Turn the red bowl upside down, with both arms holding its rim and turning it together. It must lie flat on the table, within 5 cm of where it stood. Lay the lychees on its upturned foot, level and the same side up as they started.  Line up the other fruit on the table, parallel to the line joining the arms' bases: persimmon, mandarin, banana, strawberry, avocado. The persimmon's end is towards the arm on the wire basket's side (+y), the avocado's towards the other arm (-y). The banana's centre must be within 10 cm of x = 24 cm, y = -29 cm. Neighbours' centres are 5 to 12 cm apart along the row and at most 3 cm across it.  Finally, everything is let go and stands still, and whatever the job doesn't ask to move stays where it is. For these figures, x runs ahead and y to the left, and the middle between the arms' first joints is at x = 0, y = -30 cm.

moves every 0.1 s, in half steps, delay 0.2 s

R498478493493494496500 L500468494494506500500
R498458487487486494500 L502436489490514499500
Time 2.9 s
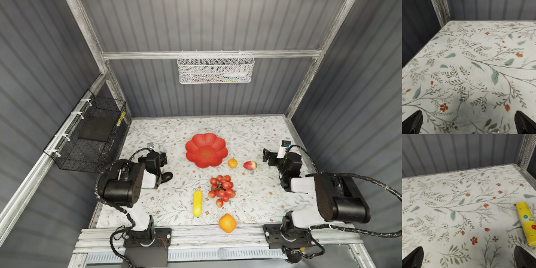C549 R600687384499533594599510497097 L430698384464541584593514533096

R492440485482482490500 L508406485484522500500
R486442485479478487500 L509398487482524500500
R479476476470476489500 L513428482473526500500
R469498465460472489500 L530462468460532500500
R463500460457470486500 L544480459452536500500
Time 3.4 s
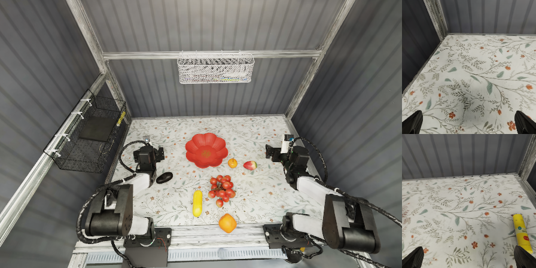C549 R600675383494536593600505504097 L431680383472542586596513525096

R452490461458468484500 L559484453452540500500
R445488460461466484500 L568484453456542499500
R436496455458464484500 L574494448456544499500
R436502452458464484500 L580500448456546499500
R436504452458464484500 L583496448459546499500
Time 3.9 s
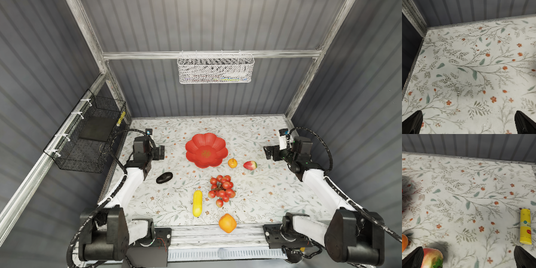C549 R592670378483558580598498522097 L440672377491562578599516498096

R439506455458466484500 L582490449462544498500
R440506453459468483500 L580490451462544498500
R446504455462470483500 L573494452462540498500
R465504464471478485500 L553502461469530499500
R475504468474482488500 L544502462473526500500
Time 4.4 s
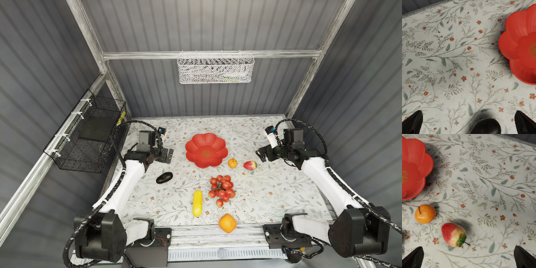C549 R578668372473576560590497544097 L456669370511578562594511469096

R479502469476486487500 L540498466477524499500
R476498473479484490500 L541492472480524499500
R479494479484486491500 L537490479484520497500
R488498484488490492500 L526492483489516498500
R489498485488492492500 L522492484490514499500
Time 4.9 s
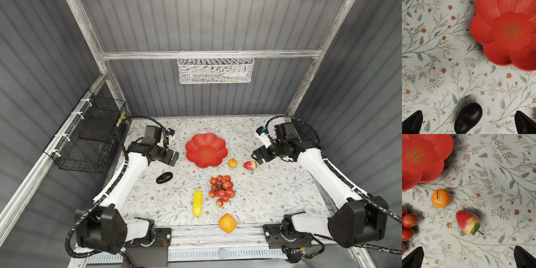C549 R573668368473584547585498553097 L463669365519585548589505455096

R488496487490492494500 L522492487490512499500
R487494491491490495500 L525488490491514498500
R487492491491490495500 L525490490491512498500
R488494489491490495500 L523490488491512498500
R488494489493492496500 L519490490493510499500
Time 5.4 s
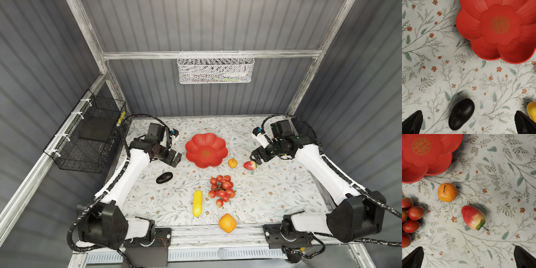C549 R571668367473587541583499556097 L466669363522588542586503450096

R494496492495494496500 L514492493496508499500
R497496495495496496500 L508492497498506499500
R497494497 L507492498
R497494497 L507492498
R497494497 L507492498
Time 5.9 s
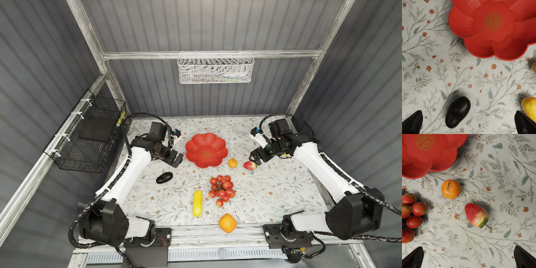C549 R570668366473589537581500559097 L468669362523589539585501447096

R498496499 L506492500
L504494501
hold
hold
hold
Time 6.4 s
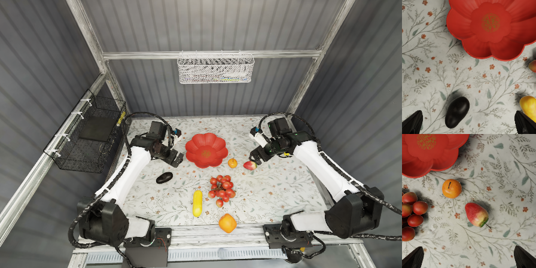C549 R570667365474589536580499560097 L468668362525589539584501445096

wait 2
R503512503500490500500 L496508507497496492494
R506526505500480497500 L491516516490492484494
R511542509498466496495 L486526525485486474487
R512554511495458496495 L481530534485482468490
R513564509494452495494 L484530537486480464485
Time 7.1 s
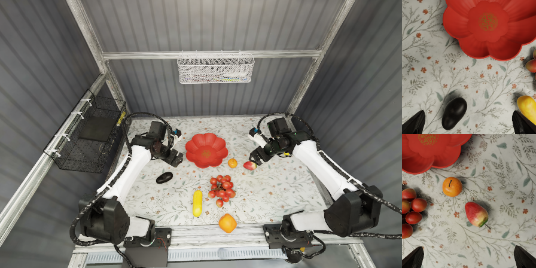C549 R570669366474590535577498564096 L468670362528589535584495446088

R510566506495446496500 L488528538487480460490
R510566504495444496495 L490528539486480458485
R509562502496446499500 L491528537484480457490
R504546498497458500500 L498518527489486467495
R503538497499464502500 L497510524492488472490
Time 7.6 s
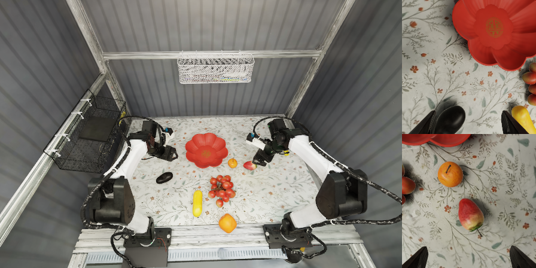C549 R573679369471593523555497583087 L464677369542586529587472459065

R503530497499466502500 L499504523495488475490
R504532498497470503500 L495506524494486476495
R506530500495474503500 L492510522493488478500
R506522500496478505494 L493508518493488481494
R503516500499480504494 L493504518495490482494
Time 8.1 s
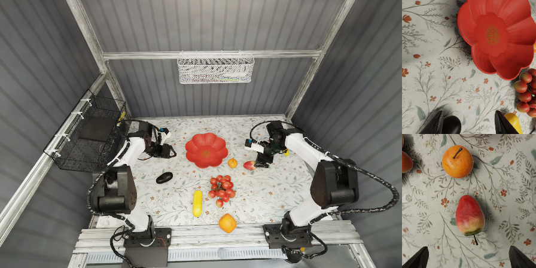C549 R574687370470594514536497593086 L463681373552581526584456468053

R503516497496482505500 L494504516496490483500
R503516497496484505500 L493506518496490483500
R501516496496488505500 L492506512496490486500
R502510491495492506500 L494502510496492489500
R499504492495496506500 L495500506498494493500
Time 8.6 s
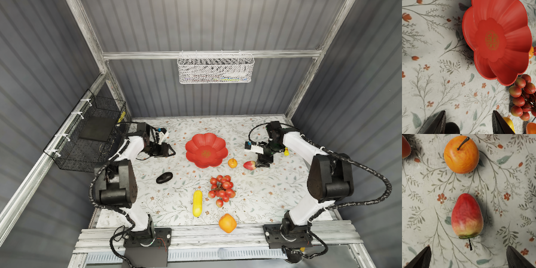C549 R575691372470595510524497597080 L462683375558577526581448473047

R499504492495498506500 L496500505498496493500
R499502492495500506500 L495500503498496496500
R499504489495502506500 L495500503498496496500
R499504492495502506500 L495500503
R499504492496502505500
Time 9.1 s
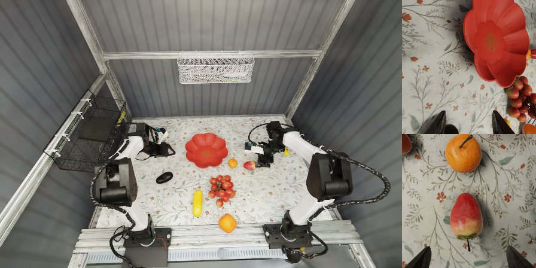C549 R575691372469595510521496598080 L462683376560576526580445475047

R499504492
R499504492
R499506492
R501506493
R500504494
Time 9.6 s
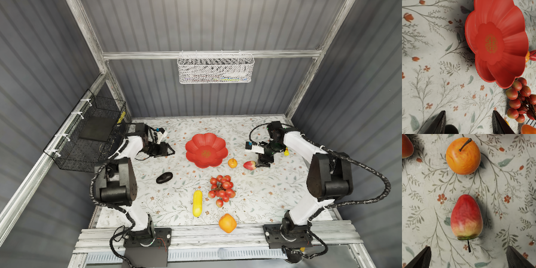C549 R575691372467594510521497598080 L461683376560575526580444476047

hold
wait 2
R495528503
R488558508
R488556508
R481562518
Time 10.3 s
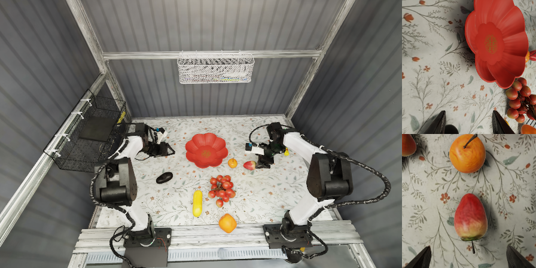C549 R575693370467594507521500598080 L461683376560575526580444476047

R475562526508500499500
R476550524508500499500
R480544523506500500500
R483534525508500499500
R486522522508500499495
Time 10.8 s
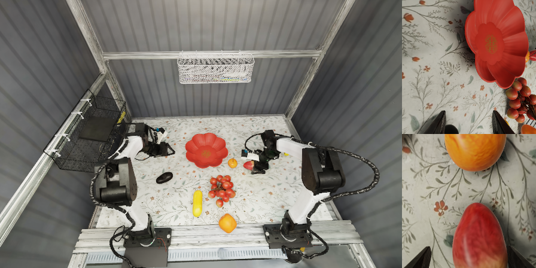C549 R573706370467594504521503598080 L461683376560575526580444476047

R490514515507500498495
R494504513506500500490
R495502512504500498490
R495502509504500498490
R496502507504500498490
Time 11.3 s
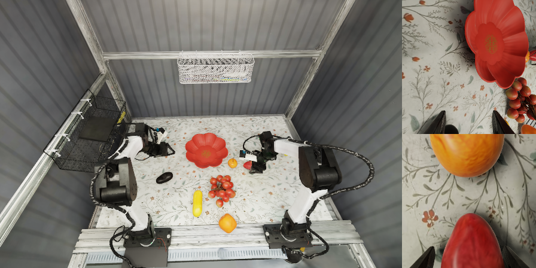C549 R571710372467594506522501598067 L461683376560575526580444476047

R498502506503500497490
R500502503501500498490
R502504501500500497490
R502502501500500497490
R502502501500500497490
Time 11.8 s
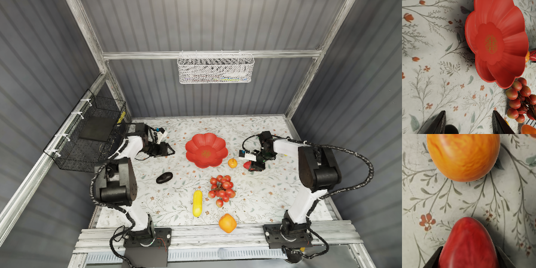C549 R570710373467594508521500598049 L461683376560575526580444476047

R502500501500500500490
R502500501500500500490
R502500501500500500495
R502500501500500500495
R506486500500500500495
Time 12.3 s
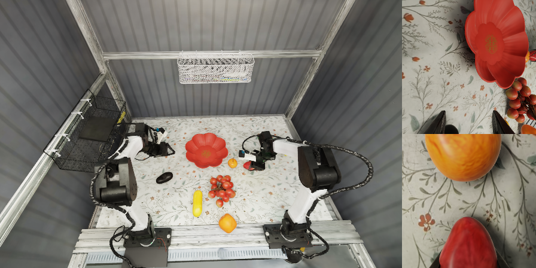C549 R570710373467594508521500598043 L461683376560575526580444476047

R508472499500500500505
R514448499
R514422499
R516388500
R514364502507500501500
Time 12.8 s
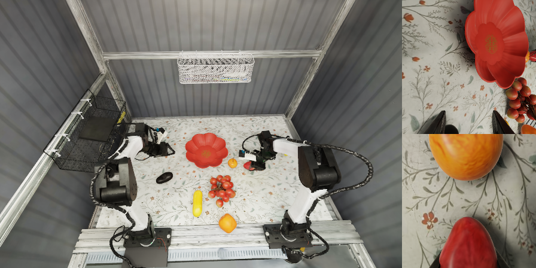C549 R571708372468595506521501598043 L461683376560575526580444476047

R511394496
R508436488
R507476480
R508486485
R507486492
